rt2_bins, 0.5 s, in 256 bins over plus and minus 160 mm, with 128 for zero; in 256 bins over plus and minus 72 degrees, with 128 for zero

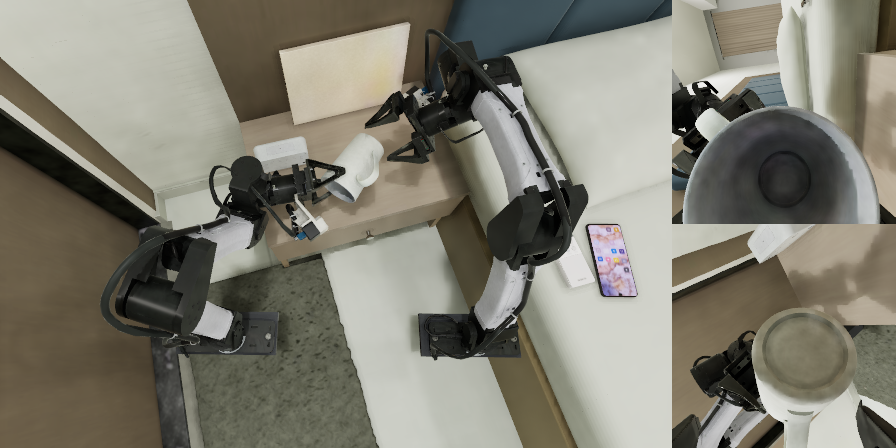R 368 -54 242, -11 82 -56, -30 -56 -77, 91. L 306 35 193, 22 -97 -4, 12 7 -99, 84. Camera -28 37 881, 33 0 -95, 1 -100 0

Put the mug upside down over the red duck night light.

0 126 134 112 131 131 128 0 128 128 128 128 128 128 137
